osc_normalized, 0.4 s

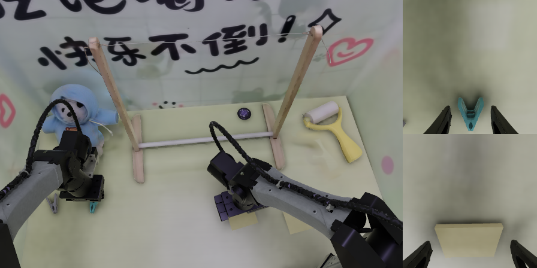R 200 -129 24, -2 -2 -100, 22 -97 1, 93. L 261 281 23, -3 0 -100, -9 -100 0, 48. Camera 32 -18 852, 43 -2 -90, -7 -100 -1

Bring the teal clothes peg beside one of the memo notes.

[-0.006, 0.005, -0.033, 0.000, 0.000, 0.000, -1.00, -0.004, 0.000, -0.029, 0.000, -0.004, 0.000, -0.02]
